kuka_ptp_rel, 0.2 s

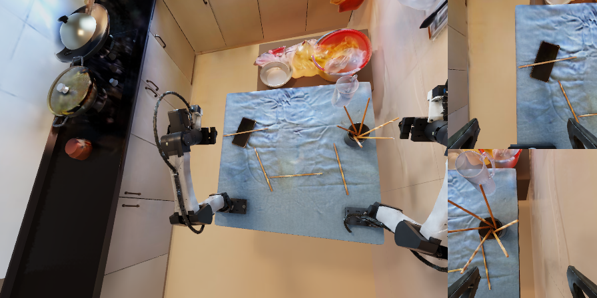R joints -14 76 98 -81 -5 -11, 281 -364 320, 51 -4 -86, -3 -100 2, 93. L joints 10 77 95 -83 5 10, 276 344 298, 44 -1 -90, -2 -100 1, 93. Camera 2 4 1060, 25 30 -92, 8 -95 -29

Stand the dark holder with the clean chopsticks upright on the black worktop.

R: PTP_REL {A1 0.13, A2 -5.15, A3 -3.23, A4 4.01, A5 0.13, A6 2.18}
L: PTP_REL {A1 -6.41, A2 -4.64, A3 -7.70, A4 6.04, A5 -0.57, A6 -3.78}
